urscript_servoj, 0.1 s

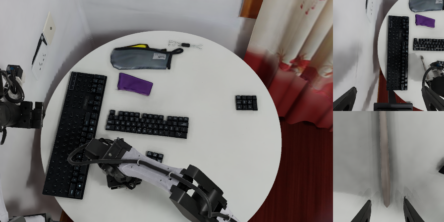R joints 65 137 113 -67 1 47, 195 105 22, 0 -1 -100, 30 -95 1, 43. L joints 13 77 98 -85 7 10, 271 356 318, 46 -2 -89, 2 -100 3, 92. Camera -128 -57 1291, 41 5 -91, 11 -99 0
servoj([1.1292, 2.3997, 1.9730, -1.1654, 0.0126, 0.8286]) # right
rq_move(135) # right
servoj([0.2275, 1.3496, 1.7187, -1.4868, 0.1262, 0.1783]) # left
rq_move(0) # left

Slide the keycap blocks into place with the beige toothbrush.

servoj([1.1283, 2.4109, 1.9517, -1.1383, 0.0124, 0.8264]) # right
rq_move(137) # right
